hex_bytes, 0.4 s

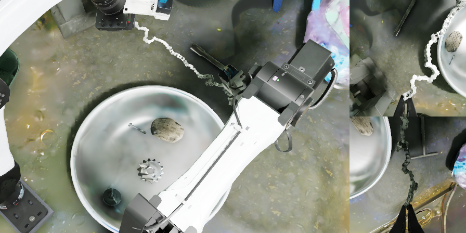R 175 673 323, 14 94 29, 74 -30 60, 6. L -96 662 555, 24 94 24, -10 27 -96, 6. Camera 911, 0 89 45, 100 0 0

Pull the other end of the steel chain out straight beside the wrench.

8449A79A182F7BA754FFF8726479A47BE7E8A50FFF
